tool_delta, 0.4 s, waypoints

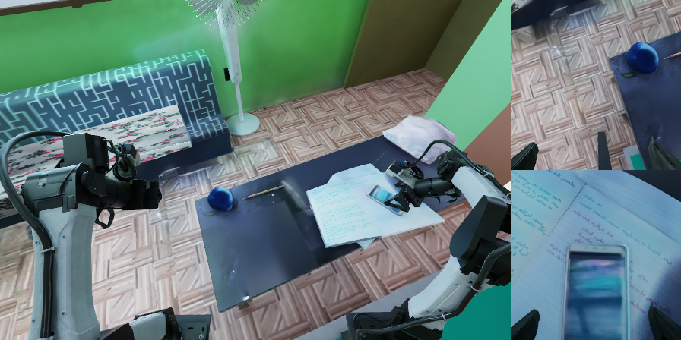R 460 709 439, -41 84 36, 67 0 74, 92. L -305 499 312, -2 88 48, 100 1 2, 92. Camera 802, -2 79 62, 100 3 0

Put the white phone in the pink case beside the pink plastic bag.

R494500509501502500500
